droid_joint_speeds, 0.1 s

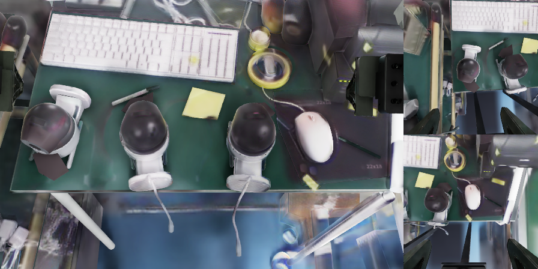R joints -14 78 97 -85 -7 -11, 272 -264 302, 43 2 -90, -1 -100 -3, 92. L joints 10 78 97 -83 6 12, 283 253 304, 46 -2 -89, -6 -100 0, 73. Camera 5 1 727, 44 -4 -90, -2 -100 4

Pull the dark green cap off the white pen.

[0.00, 0.00, 0.00, 0.00, 0.00, 0.00, 0.00, -0.43, 0.53, -0.15, 0.40, 0.04, 0.55, 0.52]
